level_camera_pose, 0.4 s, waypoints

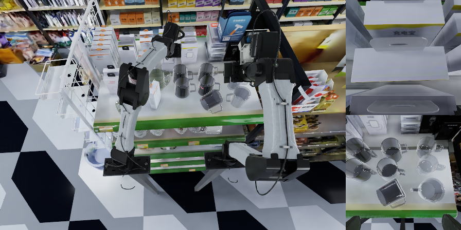R 239 531 461, -4 77 64, 100 1 6, 92. L -33 691 743, -3 75 66, 100 0 5, 83. Camera 827, -1 88 47, 100 1 0
R560633365496577564600501506092 L492673436497575566600500505083

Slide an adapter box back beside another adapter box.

R560633365495577564600501506092 L491674434497576565600500505092
